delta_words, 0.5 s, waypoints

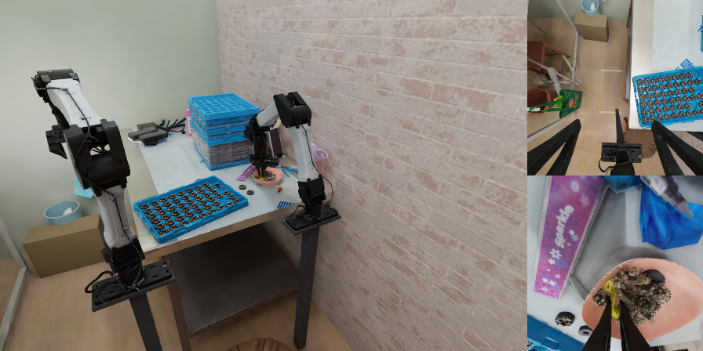R -13 620 1157, 1 100 0, 99 -1 16, 12. L -535 339 776, -22 88 41, 87 -1 50, 95. Camera 652, 0 48 88, 100 0 0

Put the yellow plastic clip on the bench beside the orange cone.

R left 2 down 8 near 2 tipaway 0 open 1 L right 0
